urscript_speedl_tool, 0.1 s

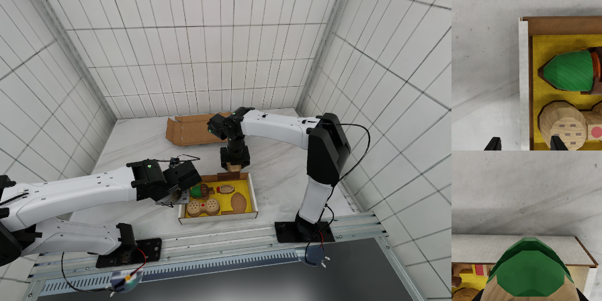R 33 565 411, 0 100 6, 99 -1 10, 58. L -167 570 290, -3 92 40, 100 1 7, 36. Camera 675, 0 75 66, 100 0 0

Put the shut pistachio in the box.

speedl(in_tool([-0.144, 0.003, -0.024, -0.02, 0.01, 0.00]), a=5) # right
rq_move(114) # right
speedl(in_tool([0.000, 0.000, 0.000, 0.00, 0.00, 0.00]), a=5) # left
rq_move(155) # left
